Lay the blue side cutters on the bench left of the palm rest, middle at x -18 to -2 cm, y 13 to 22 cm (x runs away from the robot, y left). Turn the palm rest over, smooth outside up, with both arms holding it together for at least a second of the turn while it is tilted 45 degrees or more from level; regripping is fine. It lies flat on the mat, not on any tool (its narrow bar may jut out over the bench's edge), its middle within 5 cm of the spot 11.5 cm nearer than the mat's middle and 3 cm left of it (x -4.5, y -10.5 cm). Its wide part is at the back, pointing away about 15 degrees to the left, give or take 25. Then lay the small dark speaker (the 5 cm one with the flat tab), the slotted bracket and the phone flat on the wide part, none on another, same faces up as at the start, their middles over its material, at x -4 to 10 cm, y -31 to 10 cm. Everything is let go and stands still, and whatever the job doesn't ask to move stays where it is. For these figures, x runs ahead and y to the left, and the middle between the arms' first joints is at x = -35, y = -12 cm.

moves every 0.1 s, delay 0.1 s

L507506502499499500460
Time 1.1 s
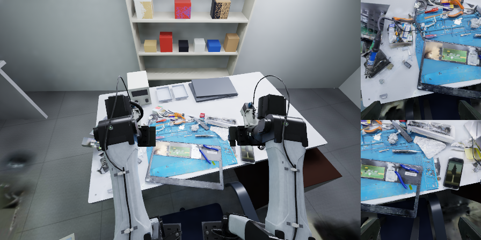C551 R559630331496588547600503504092 L463629329498587549600499506092

L515511504497497499460
L524519506495495498461
L528522507495492498479
L529525508494490498490
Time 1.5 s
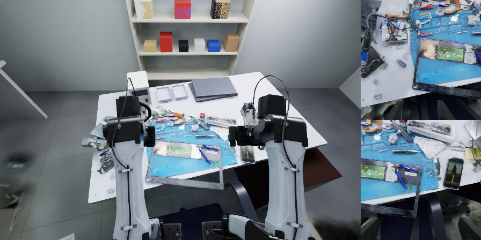C551 R559630331496588547600503504092 L471634331499589545600498505033

L528526508493488498500
L528527509493487498500
L528527509494487498500
L528526509494487498500
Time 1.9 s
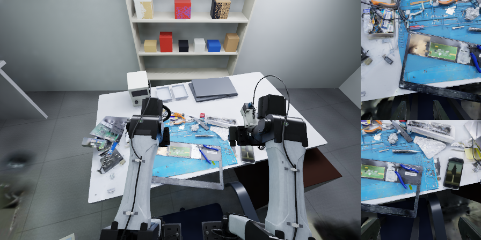C551 R559630331496588547600503504092 L482642334499593538599497512033

L528526508494488498500
L529526508494488498500
L530527508494488499500
L530527509494488499500
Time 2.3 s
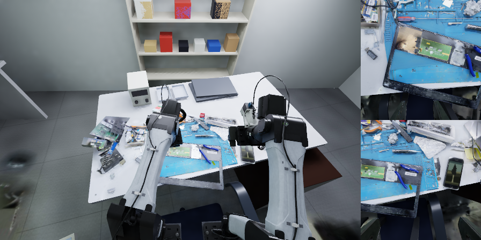C551 R559630331496588547600503504092 L493651337498595531598496520033

L530527509494488499500
L530527509494488498500
L531525509495489498500
L532523510495489498500
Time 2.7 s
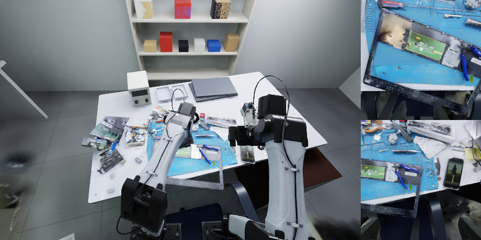C551 R559630331496588547600503504092 L503661339497598522596497529033

L534522511496490498500
L536519514497490497500
L537517514497490496500
L538516514497490495500
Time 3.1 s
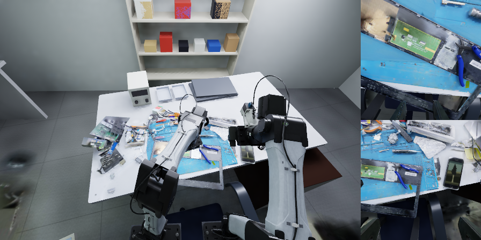C551 R559630331496588547600503504092 L513670342495599513593500536033

L539517514497490495500
L540518513497490495500
L541519513497490495500
L530511510498493495500
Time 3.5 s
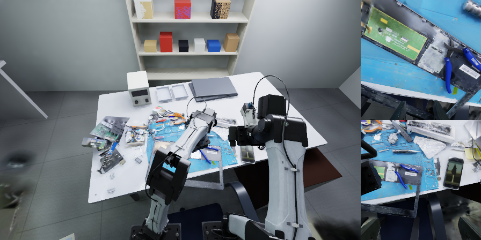C551 R559630331496588547600503504092 L524678345496600507590501544033

L527510509498493495500
L525508509499494496500
L527510509499495496500
L522508505499496497500
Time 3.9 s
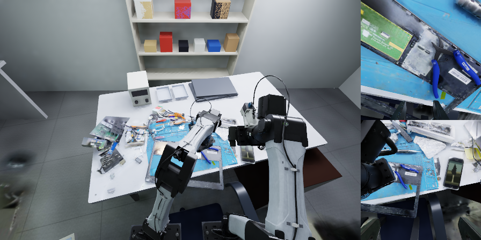C551 R559630331496588547600503504092 L530683347498600504587500548033

L517508505499497497500
L514506506501497497500
L513507506501498497500
L512508504
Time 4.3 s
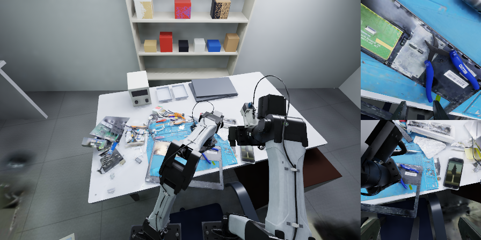C551 R559630331496588547600503504092 L532686348499600503586500551033

L511509503
L510509502
L509510501499499499500
L508510500
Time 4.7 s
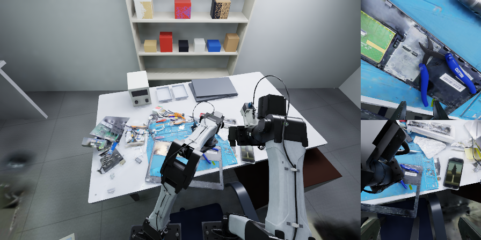C551 R559630331496588547600503504092 L534688349499600503586499551033

L508508499
L507506499
L506504499
L506504499
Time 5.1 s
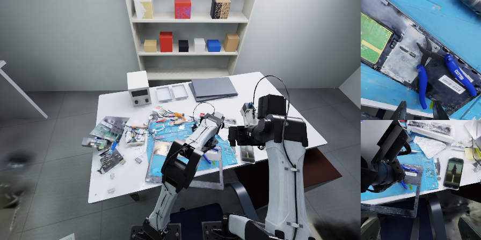C551 R559630331496588547600503504092 L534689349499600503586499552033

L506504499
L506504499
L505503500
L503501500
L502499501
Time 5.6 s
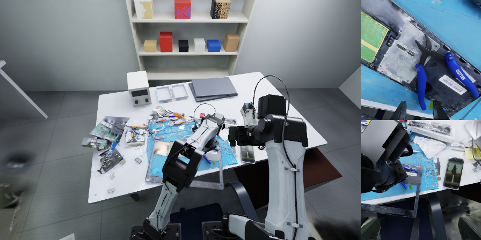C551 R559630331496588547600503504092 L535691349500600502586500552033

L501498501
L501498501
L501498501
L501498501
L501498501
L500498501
L500498501
L500498501
L500498501
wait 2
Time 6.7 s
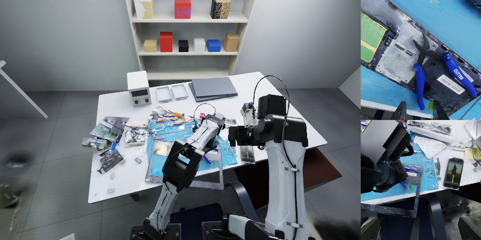C551 R559630331496588547600503504092 L536690349500600502585499552033

hold
L501513499500498499500
L502527498
L499530494498497501500
L494530487495498503500
L495521489495499503500
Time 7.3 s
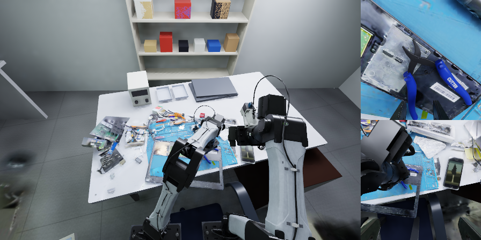C551 R559630331496588547600503504092 L538695351503600506584494553033

L494517489495499503500
L494514490496500503500
L494513490496500503500
L494513490496500503500
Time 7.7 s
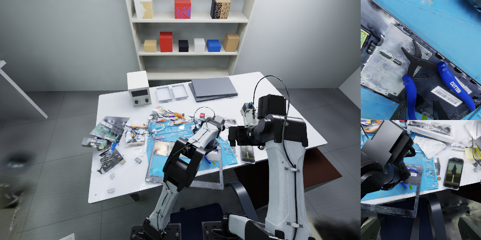C551 R559630331496588547600503504092 L538696351503600506584495554033

L494513490496500503500
L495511492497500502467
L497507495498500501467
L499503498499500500490
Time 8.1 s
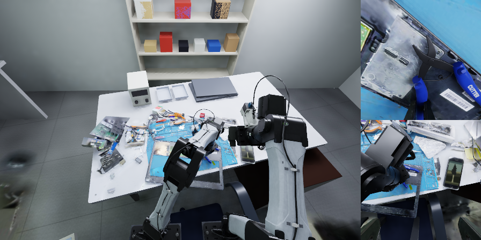C551 R559630331496588547600503504092 L537698349501600503584498554011

L499503499499500500490
L499503499499500500490
L499503499
L499503499
L500496500
L502490502501500499490
L502479503
L503468504
L504457506502500498490
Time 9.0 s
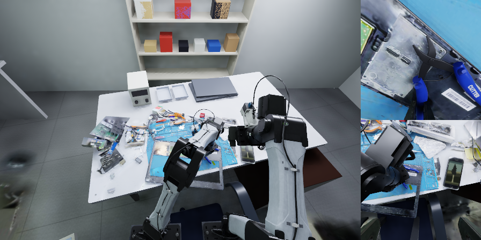C551 R559630331496588547600503504092 L535697347499600499584502554011

L508449513506500496490
L508458514507500496490
L507470512506500496490
L505476509506500497490
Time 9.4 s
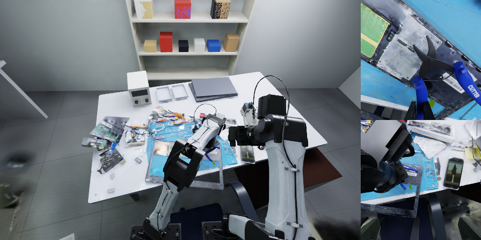C551 R559630331496588547600503504092 L536690348499600499584501554011

L505478509505500497490
L505478509505500497490
L505478509506500497490
L504483508505500497490
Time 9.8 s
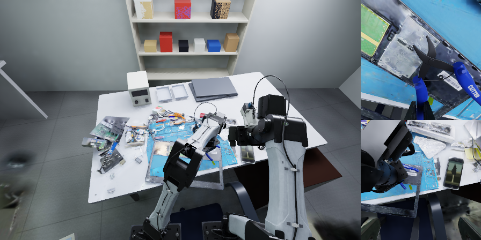C551 R559630331496588547600503504092 L537688349500600501584499554011

L502487504503500498490
L501488503503500498490
L500490502
L500492501
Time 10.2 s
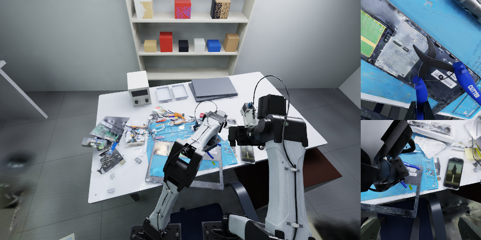C551 R559630331496588547600503504092 L537687350501600502584498554011

L500493501
L499494501
L499496500
hold
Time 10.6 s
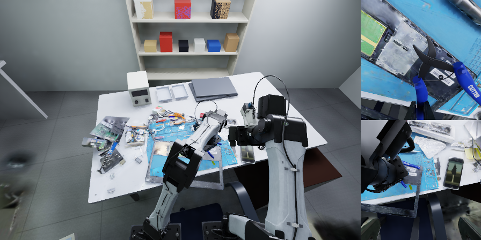C551 R559630331496588547600503504092 L538685350502600504584496554011

hold
L499502500
L499502500
L499502500
L500502500
L500502499
L500502499
L499502500
L499502500
L491502496500498501490
L483503492500497501490
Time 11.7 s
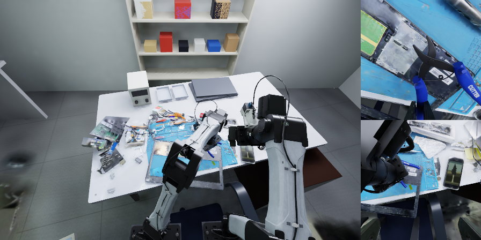C551 R559630331496588547600503504092 L537684350502600504584496554011

L471504486499495501490
L463502486500493501490
L457502486500492501490
L456503485500492501490
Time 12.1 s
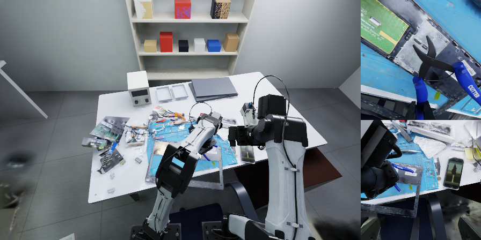C551 R559630331496588547600503504092 L528684345502600504581497558011

R500507501500501500460 L456505484499492501490
R499514501500501500460 L456506483499492501490
R498523501500502500469 L456507483499492501490
R497525501501502500487 L457507482499493501490
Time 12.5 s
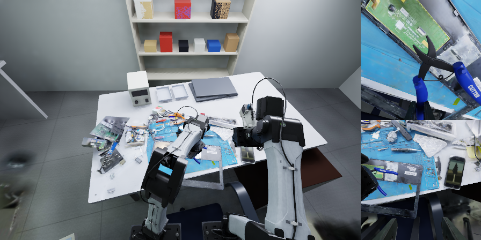C551 R559635331495589546600504503046 L515685339501600504575497566011

R496526500502502499494 L458507482499494501490
R496527500502503499500 L458507482499494501490
R497528499501503499500 L458507482499495501490
R497527500501503499500 L458508482499495501490
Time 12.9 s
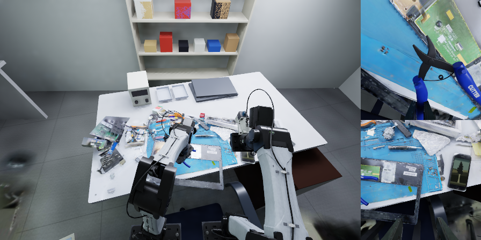C551 R558645332496588547600503501041 L501685334501600504569497573011

R498527500501503499500 L458508481499495501490
R497528500501503500500 L458509481498495501490
R497528500501503500500 L459509481498496501490
R497528501502503499500 L459509481498496501490
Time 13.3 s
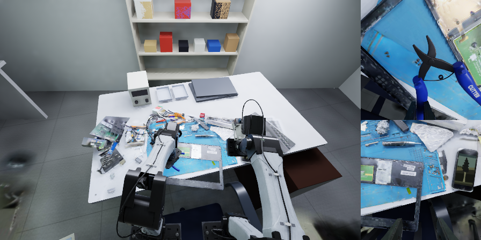C551 R557655332498588547600503499041 L488685329500600504562497578011

R497528501502503499500 L460509480498496501490
R497528500501503499500 L460509480499496501490
R498527500501503499500 L460509480499496501490
R498527501501503499500 L460509480498497501490
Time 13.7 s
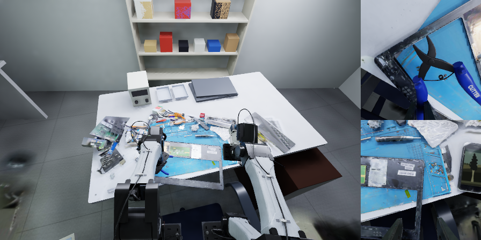C551 R556666333499588548600503497041 L474686323499600504555497584011

R498527501501503499500 L461510480498497501490
R497528501501503499500 L461510479497497501490
R497529501501503499500 L461510479497497501490
R498531500500504499500 L461510479498497500490
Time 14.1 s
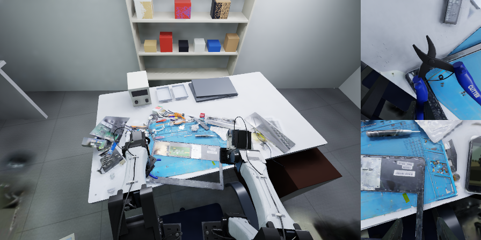C551 R555675334501587549600502495041 L461686318499600504547497588011

R498532500499504500500 L462510478498498500490
R498533500499503500500 L463510478498498500490
R499523499 L477509485
R499522498 L481515487498501500490
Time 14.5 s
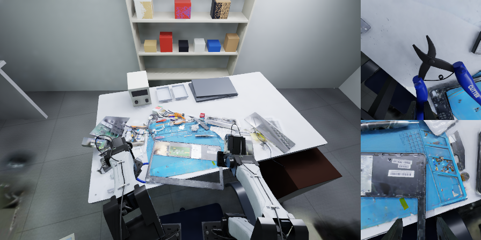C551 R555685334502587549600503492041 L448687313498600504541497591011

R499520500 L483519488497501499490
R499522499 L482522485496499499490
R499516498 L490520487495500498490
R499508499 L497524489495501497490
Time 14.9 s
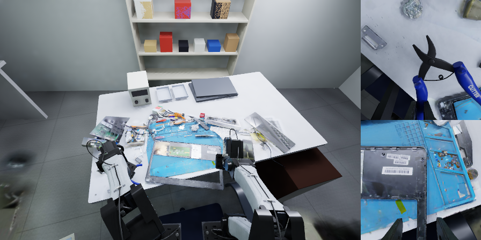C551 R555690334502587549600503491041 L442689311496600506539496592011

R499503500 L500526491495501497490
R499502500 L502528490495501497490
R499502500 L503526490494501497490
R499502500 L503524490495501497490
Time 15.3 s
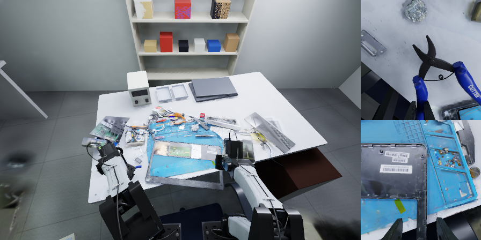C551 R555691334502587549600503491041 L442693311495600506540496592011

R500502500 L502523491495500497490
L502523490495500497490
L502524490495500497490
L503520490495500497490
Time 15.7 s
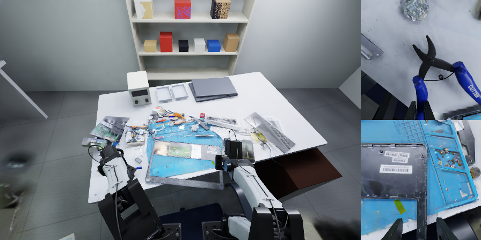C551 R555691334502587549600502491041 L441695311495600507540496592011

L503517490494500497490
L503515491495500497490
L503515491495500497490
L503514491495500497490
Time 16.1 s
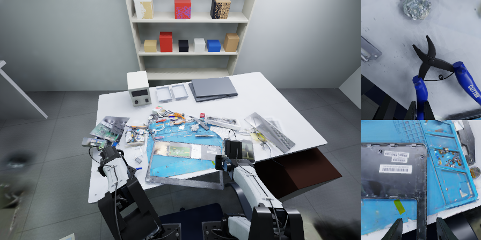C551 R555691334502587549600502491041 L442696311496600506540496592011

L503514491495500497490
L502511492496500498490
L500506495
L499503498
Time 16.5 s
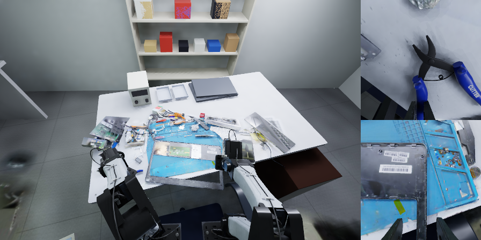C551 R555691334502587549600502491041 L442699309498600503540498592011

hold
hold
hold
hold
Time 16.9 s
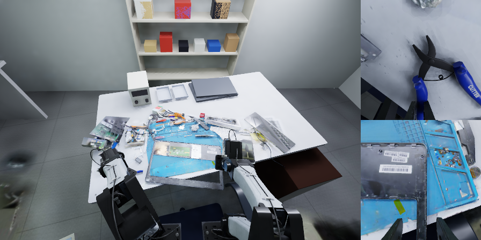C551 R555691334502587549600502491041 L442700309498600502540499592011

hold
R501515499500501500500 L500500500500500500514
R502530498500502500500 L500500500500500500514
R502528494498502500500 L500500500500500500512
R502520493497502500500
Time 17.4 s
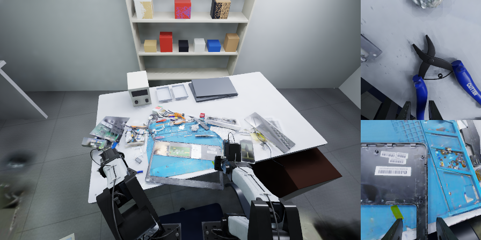C551 R555698334503587549600502491041 L442700309498600502540499592023

R502509499
R501505501 L499490503501500500500
R501504499 L498481505
R501502499 L498467511505500498500
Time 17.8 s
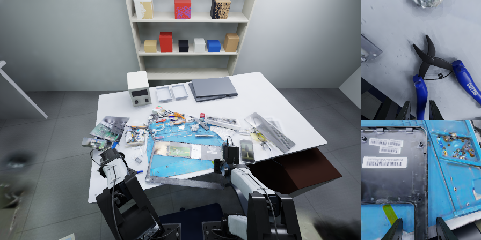C551 R555700334503587550599502490041 L443699307500600500540500592024

R501502499 L495454521510499499500
R501502498 L495452524513499499500
R501502498 L501449526516498497500
R501502498 L505448525517498494500
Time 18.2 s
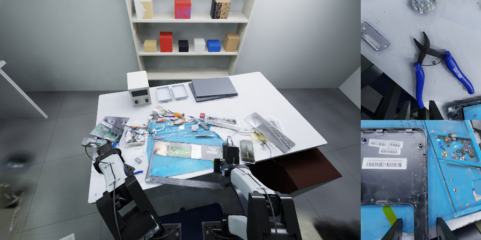C551 R555700334503587550599502490041 L442689310502600503539496592024

R501501498 L507450525517498493500
R501501498499500500460 L509448525519497492500
R501501499499500500460 L512446525520497491500
R500501499499500500485 L511450522519497492500
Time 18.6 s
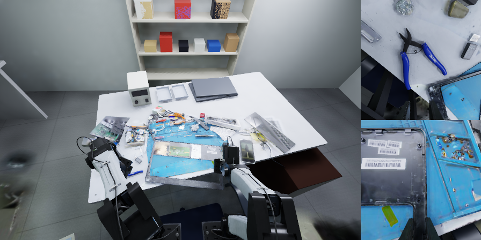C551 R555700334504587550599502489016 L444677314511598514536483592024

R500501499499500500485 L512452522518497492540
R500501499499500500485 L513456519517497491540
L512459517516497492535
R500495499499500503490 L508467513513498495517
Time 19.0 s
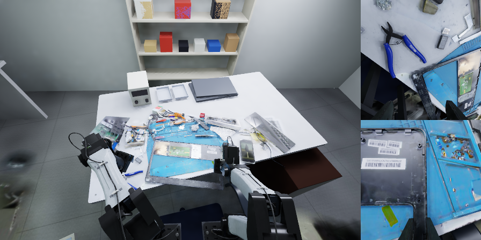C551 R555700334504587550599502489016 L447668319518595526532470590072

R500491499500499506490 L506474510510498497508
R499489502501499506490 L505479508508499499500
R499486503502499507490 L504480507507499500500
R497482506503499508490 L503480506506499500500
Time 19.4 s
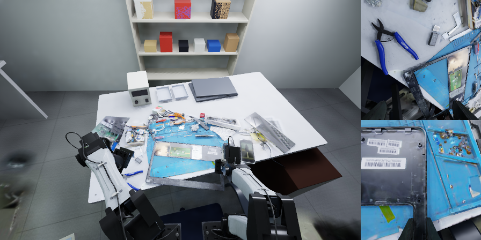C551 R556700333503588547599503490016 L447666320520594529531466589079

R496480508504499509490 L503481506506499500500
R495478510505499510490 L502484506506499500500
R494476512506498510490 L502491503504499500500
R494475513506498510490 L502496501
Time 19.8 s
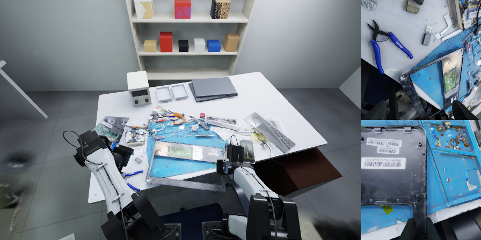C551 R557699331499590544599507488016 L448662321519592534530461587079

R494477514507498508490
R494478515508498507490
R494478516509498506490
R494479516509498506490
